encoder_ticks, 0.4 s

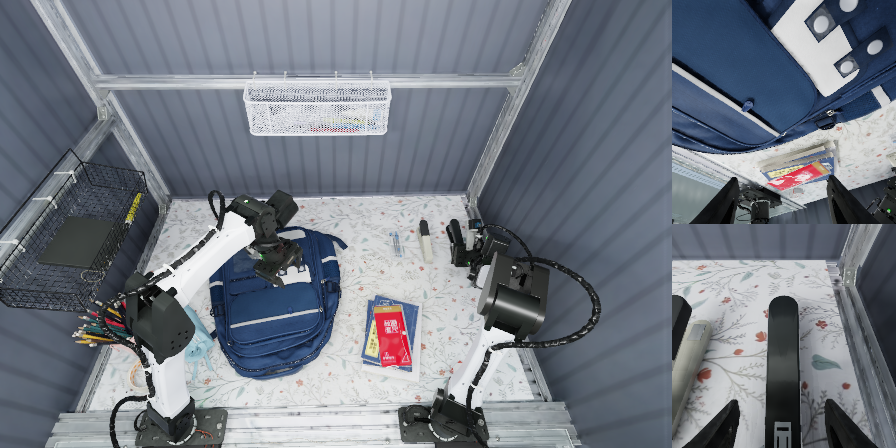R joints -26 118 58 26 -22 -15, 485 -464 45, 85 2 -53, 2 -100 -1, 58. L joints -33 113 110 -82 14 -91, 307 60 180, -5 -23 -97, 84 -53 8, 62. Camera -114 -67 903, 63 0 -78, -1 -100 -1
1751,3394,2706,2340,1792,1879,58,1669,3334,3296,1115,2203,1018,62

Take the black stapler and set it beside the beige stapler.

1715,3203,2649,2207,1764,1860,59,1669,3335,3296,1116,2203,1018,62
